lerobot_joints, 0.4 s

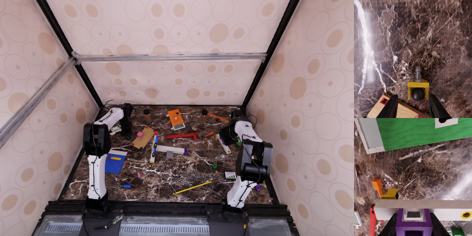R joints -9 104 76 -51 -8 57, 376 -339 82, 22 11 -97, -88 -41 -25, 38. L joints -6 134 111 -71 -4 -103, 432 275 34, -6 8 -99, 99 14 -5, 44. Camera -121 -72 885, 64 2 -77, 2 -100 -1
{"right_j1.pos": -8.9, "right_j2.pos": 104.1, "right_j3.pos": 76.4, "right_j4.pos": -50.5, "right_j5.pos": -8.1, "right_j6.pos": 56.6, "right_grip.pos": 40, "left_j1.pos": -6.2, "left_j2.pos": 133.7, "left_j3.pos": 111.0, "left_j4.pos": -71.5, "left_j5.pos": -4.0, "left_j6.pos": -103.2, "left_grip.pos": 46}

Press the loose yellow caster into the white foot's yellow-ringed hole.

{"right_j1.pos": -8.9, "right_j2.pos": 104.1, "right_j3.pos": 76.4, "right_j4.pos": -50.5, "right_j5.pos": -8.1, "right_j6.pos": 56.6, "right_grip.pos": 0, "left_j1.pos": -5.4, "left_j2.pos": 134.0, "left_j3.pos": 108.8, "left_j4.pos": -67.8, "left_j5.pos": -2.7, "left_j6.pos": -102.3, "left_grip.pos": 46}
